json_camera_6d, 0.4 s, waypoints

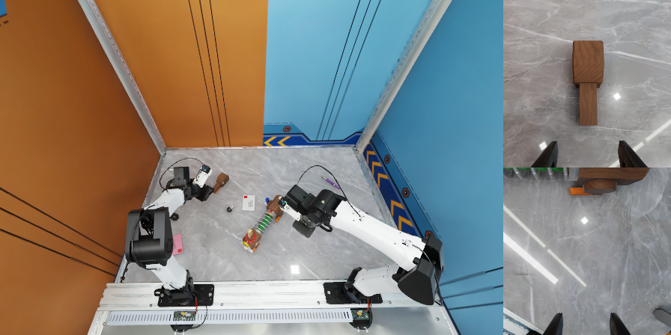R 195 211 770, 5 41 91, 61 -73 30, 40. L -207 97 973, 38 1 93, 85 40 -35, 51. Camera 892, -2 -63 -78
{"right": {"position": [0.195, 0.211, 0.770], "rotation": [-0.789, -0.545, 0.286, 0.613, -0.732, 0.297], "gripper": 0.040}, "left": {"position": [-0.207, 0.097, 0.973], "rotation": [0.376, -0.915, -0.148, 0.845, 0.404, -0.349], "gripper": 0.051}}

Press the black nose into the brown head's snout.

{"right": {"position": [0.277, 0.186, 0.804], "rotation": [-0.415, -0.873, 0.259, 0.905, -0.367, 0.213], "gripper": 0.040}, "left": {"position": [-0.194, 0.094, 0.998], "rotation": [0.363, -0.915, -0.176, 0.853, 0.402, -0.334], "gripper": 0.052}}
